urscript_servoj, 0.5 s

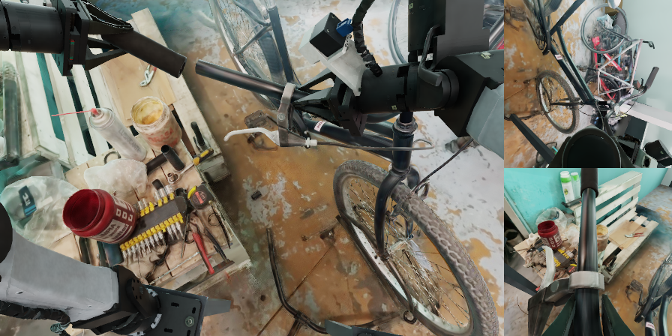R joints 16 92 69 -28 -52 -45, 337 3 455, 15 87 -48, 99 -17 0, 25. L joints 28 97 92 -65 50 -24, 382 290 500, 56 -58 -60, 40 -45 80, 35. Camera 58 2 827, 38 14 -91, 18 -98 -8
servoj([0.2723, 1.6013, 1.2005, -0.4935, -0.9134, -0.7847]) # right
rq_move(187) # right
servoj([0.4947, 1.6927, 1.6072, -1.1356, 0.8792, -0.4136]) # left
rq_move(158) # left

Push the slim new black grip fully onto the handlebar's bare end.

rq_move(255) # right
servoj([0.4975, 1.6679, 1.6024, -1.1321, 0.9220, -0.4209]) # left
rq_move(255) # left
